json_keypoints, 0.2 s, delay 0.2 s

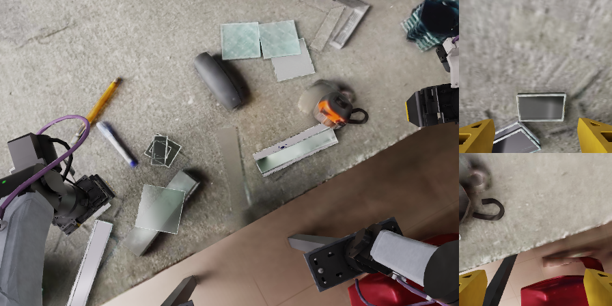R 212 -428 148, 24 -5 -97, -21 -98 0, 69. L 288 246 33, -3 1 -100, 35 -94 -2, 58. Camera 149 -1 755, 19 -7 -98, -36 -93 0
{"right": {"points": [182.6, -422.1, 264.2, 221.0, -384.2, 148.1, 202.1, -471.6, 147.7]}, "left": {"points": [291.3, 245.6, 153.2, 301.9, 210.2, 32.6, 274.5, 282.7, 33.8]}}

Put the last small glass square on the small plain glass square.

{"right": {"points": [182.5, -422.3, 264.3, 221.0, -384.1, 148.2, 202.0, -472.0, 147.8]}, "left": {"points": [291.1, 243.7, 156.1, 304.6, 206.8, 35.8, 275.7, 281.7, 36.4]}}
